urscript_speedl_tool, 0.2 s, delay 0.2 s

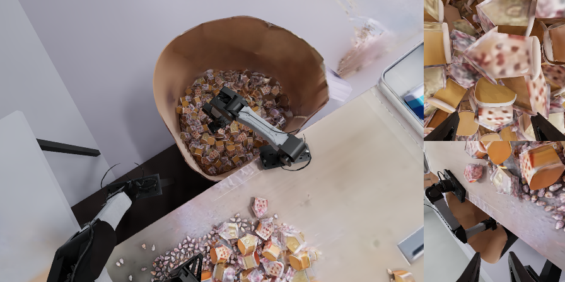R -48 637 -264, 48 71 52, -54 70 -46, 33. L 46 1217 270, 8 99 -12, 83 0 56, 85. Camera 816, 0 99 15, 100 0 0

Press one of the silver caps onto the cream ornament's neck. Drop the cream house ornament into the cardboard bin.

speedl(in_tool([0.000, 0.000, 0.000, 0.00, 0.00, 0.00]), a=5) # right
rq_move(164) # right
speedl(in_tool([-0.053, 0.007, -0.239, -0.01, -0.08, 0.00]), a=5) # left
rq_move(26) # left
